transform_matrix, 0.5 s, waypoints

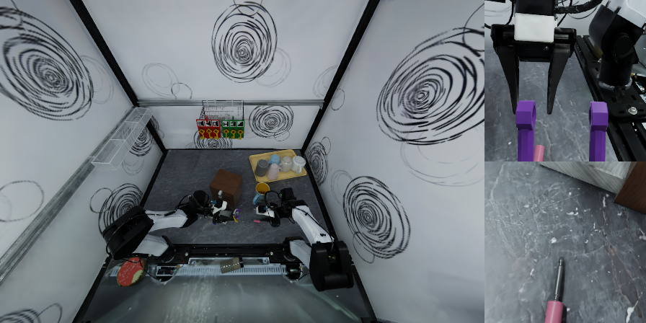R 161 -171 93, 7 73 -67, 100 -2 9, 39. L 147 -17 161, -16 -98 -14, -99 16 1, 40. Camera -121 -57 892, 64 -1 -77, -1 -100 1
right matrix: -0.048 0.996 0.075 0.161 0.678 -0.023 0.734 -0.171 0.733 0.086 -0.675 0.093; gripper: 0.039
left matrix: -0.016 -0.987 -0.160 0.147 -0.143 0.161 -0.977 -0.017 0.990 0.007 -0.144 0.161; gripper: 0.040

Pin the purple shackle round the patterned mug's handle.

right matrix: 0.059 0.992 0.109 0.156 0.627 -0.121 0.770 -0.179 0.777 0.023 -0.629 0.081; gripper: 0.038
left gripper: 0.028
